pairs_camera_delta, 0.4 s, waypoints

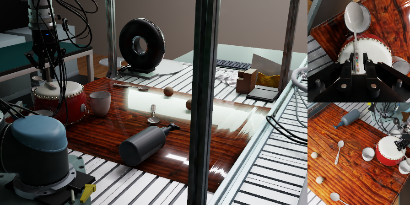R -359 -92 1215, 0 93 36, 83 -20 53, 23. Camera 507, 0 -93 -37

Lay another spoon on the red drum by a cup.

position x=+65 y=-49 z=-15 rotation rx=+0.2 ry=+17.9 rz=+7.0 grip=+8
